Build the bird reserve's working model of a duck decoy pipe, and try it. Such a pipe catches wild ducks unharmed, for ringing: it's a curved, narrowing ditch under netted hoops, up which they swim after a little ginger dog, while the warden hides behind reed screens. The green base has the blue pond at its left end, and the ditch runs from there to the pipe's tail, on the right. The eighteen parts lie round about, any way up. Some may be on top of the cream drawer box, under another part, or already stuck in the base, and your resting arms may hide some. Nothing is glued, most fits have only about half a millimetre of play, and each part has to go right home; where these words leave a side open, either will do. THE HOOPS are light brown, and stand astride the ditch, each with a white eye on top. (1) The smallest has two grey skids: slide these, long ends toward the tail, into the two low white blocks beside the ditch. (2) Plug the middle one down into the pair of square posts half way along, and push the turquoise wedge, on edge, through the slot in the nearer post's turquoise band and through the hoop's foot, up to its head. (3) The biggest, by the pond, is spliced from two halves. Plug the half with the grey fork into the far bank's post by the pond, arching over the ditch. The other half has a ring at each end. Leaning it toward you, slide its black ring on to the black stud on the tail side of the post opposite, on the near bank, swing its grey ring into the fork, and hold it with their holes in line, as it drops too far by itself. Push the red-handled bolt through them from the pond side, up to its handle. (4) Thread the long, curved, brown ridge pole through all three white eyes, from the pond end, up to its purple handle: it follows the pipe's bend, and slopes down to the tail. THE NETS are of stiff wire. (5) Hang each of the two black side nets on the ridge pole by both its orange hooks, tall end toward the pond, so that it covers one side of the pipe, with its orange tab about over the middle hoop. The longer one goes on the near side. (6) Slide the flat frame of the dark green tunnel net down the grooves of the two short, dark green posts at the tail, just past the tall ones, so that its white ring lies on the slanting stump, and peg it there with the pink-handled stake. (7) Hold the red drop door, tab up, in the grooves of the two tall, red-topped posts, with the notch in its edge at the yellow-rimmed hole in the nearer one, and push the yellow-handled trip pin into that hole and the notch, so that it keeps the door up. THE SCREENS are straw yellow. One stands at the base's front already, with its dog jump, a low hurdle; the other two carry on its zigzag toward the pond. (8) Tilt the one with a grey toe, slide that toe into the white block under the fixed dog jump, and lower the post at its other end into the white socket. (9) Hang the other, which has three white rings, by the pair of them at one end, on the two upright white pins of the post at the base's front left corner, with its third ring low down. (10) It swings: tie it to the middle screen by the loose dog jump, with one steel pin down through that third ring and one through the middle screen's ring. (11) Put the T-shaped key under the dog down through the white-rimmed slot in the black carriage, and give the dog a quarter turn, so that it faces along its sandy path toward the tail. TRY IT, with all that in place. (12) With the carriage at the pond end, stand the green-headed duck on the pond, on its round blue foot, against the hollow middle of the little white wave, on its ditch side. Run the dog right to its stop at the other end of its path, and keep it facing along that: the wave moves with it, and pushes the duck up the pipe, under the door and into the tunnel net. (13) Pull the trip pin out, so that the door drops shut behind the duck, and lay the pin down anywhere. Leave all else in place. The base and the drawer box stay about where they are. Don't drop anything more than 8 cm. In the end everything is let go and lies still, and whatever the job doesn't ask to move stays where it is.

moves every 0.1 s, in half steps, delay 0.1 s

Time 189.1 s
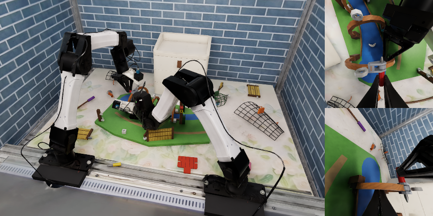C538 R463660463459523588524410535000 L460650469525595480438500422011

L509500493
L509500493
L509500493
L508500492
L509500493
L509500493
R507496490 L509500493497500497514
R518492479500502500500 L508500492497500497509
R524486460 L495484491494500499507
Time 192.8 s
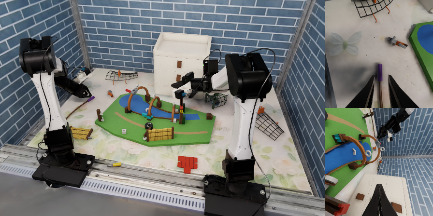C538 R512637466414528544478404518000 L406668492545574550580492441029

R507506503497504497500 L496504500
R507502505 L501504498
R507502505 L501504498
R507498505
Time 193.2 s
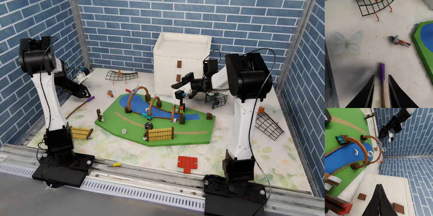C538 R512638465415530543477405520000 L405669492544574551581492441029

R505498504
R503496503
hold
R500496500
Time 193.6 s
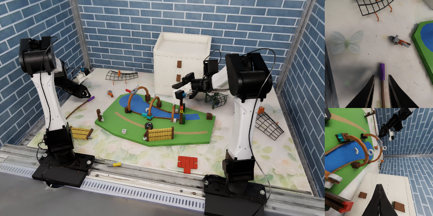C538 R512638466416530544476405520000 L405669492544574551581492441029

R500496500
R498496499
R500496500
R498496499
R498496499
R500496500
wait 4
L508508508
L513514514
L515518520502500501500
L514512519
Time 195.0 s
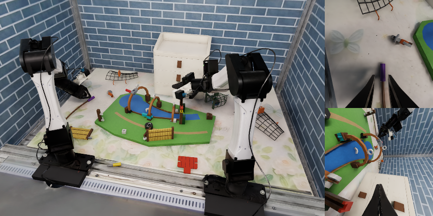C538 R512638466416530545476405520000 L405671493544574550581491442029

L514508517
L515508515
L515512511
L514516508500500500500
